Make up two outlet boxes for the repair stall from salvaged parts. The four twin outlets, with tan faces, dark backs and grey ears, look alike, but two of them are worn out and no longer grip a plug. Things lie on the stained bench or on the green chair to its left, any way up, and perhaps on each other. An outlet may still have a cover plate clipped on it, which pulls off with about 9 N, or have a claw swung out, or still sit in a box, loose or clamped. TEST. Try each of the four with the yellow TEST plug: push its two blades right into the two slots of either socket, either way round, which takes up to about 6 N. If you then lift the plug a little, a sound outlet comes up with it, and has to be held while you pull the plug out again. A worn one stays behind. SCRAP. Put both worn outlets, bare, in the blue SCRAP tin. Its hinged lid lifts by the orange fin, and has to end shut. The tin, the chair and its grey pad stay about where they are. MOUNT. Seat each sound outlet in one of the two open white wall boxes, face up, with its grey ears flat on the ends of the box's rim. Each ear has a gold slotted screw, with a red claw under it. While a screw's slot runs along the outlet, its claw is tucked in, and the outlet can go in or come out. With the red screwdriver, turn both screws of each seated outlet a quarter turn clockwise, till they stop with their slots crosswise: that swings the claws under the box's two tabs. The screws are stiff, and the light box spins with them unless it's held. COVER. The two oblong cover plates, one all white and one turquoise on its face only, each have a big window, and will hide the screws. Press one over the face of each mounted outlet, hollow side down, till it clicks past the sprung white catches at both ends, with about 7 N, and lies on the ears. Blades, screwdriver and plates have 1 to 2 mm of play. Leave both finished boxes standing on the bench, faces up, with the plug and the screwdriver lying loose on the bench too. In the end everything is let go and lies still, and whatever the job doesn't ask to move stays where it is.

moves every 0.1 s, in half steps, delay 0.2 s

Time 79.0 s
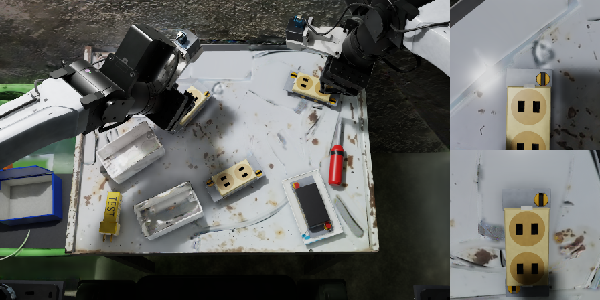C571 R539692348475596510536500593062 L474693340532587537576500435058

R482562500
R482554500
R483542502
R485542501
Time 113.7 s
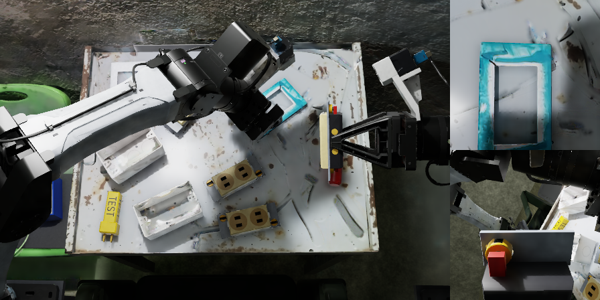C571 R530653304402518506519586547039 L508693334553583518558480421090

R502498508 L543350440464510383495
R501500506 L543342444468512386490
R502502504 L537338449473512390490
L532340454477512399490
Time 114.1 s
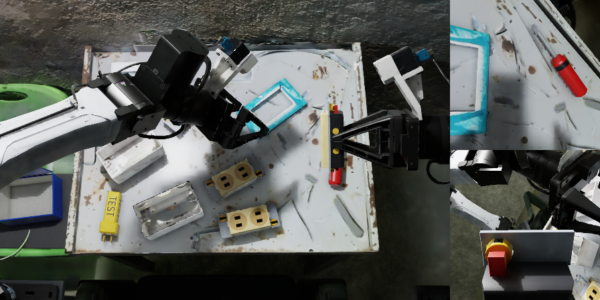C571 R530652304402517506518585549039 L506684323583555503543439433082

L524344451481512406490
L517348455485512411490
L510350454487510414491
L508364460493510425495
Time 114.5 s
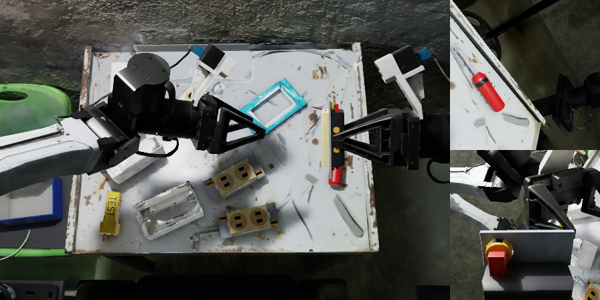C571 R531652304402517506518585549039 L507672317598520497516417446066

L504388464494508436500
L506424472498508456500
L505454479501508470500
L507470487503506480500
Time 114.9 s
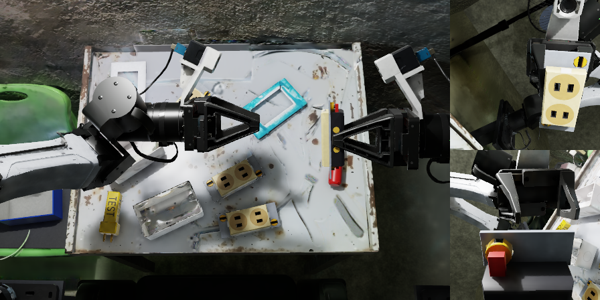C571 R531652304402517506518585549039 L507658313600492496491413452062

L508482489504504487500
L509488491503504489500
L509492491504504491500
L509492491503504494500
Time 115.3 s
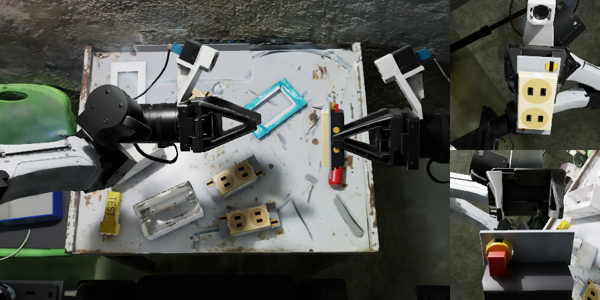C571 R531652304402517506518585549039 L507655312599486495486413452062

L506490495503502494500
L504484498504500495500
L503488501
L502492504
